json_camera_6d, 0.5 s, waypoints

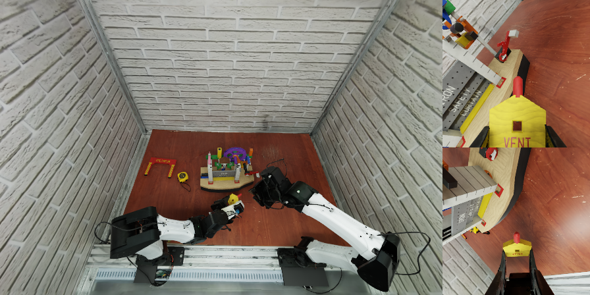R 139 202 774, -45 23 86, 52 85 4, 30. L 45 257 831, 52 -36 78, 54 84 3, 51. Camera 915, 2 -62 -79
{"right": {"position": [0.139, 0.202, 0.774], "rotation": [0.723, -0.471, 0.505, 0.524, 0.851, 0.043], "gripper": 0.030}, "left": {"position": [0.045, 0.257, 0.831], "rotation": [0.666, -0.398, -0.631, 0.536, 0.843, 0.035], "gripper": 0.051}}

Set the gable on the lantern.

{"right": {"position": [0.117, 0.211, 0.801], "rotation": [0.726, -0.482, 0.491, 0.541, 0.841, 0.024], "gripper": 0.031}, "left": {"position": [0.051, 0.252, 0.826], "rotation": [0.639, -0.402, -0.656, 0.550, 0.835, 0.024], "gripper": 0.010}}
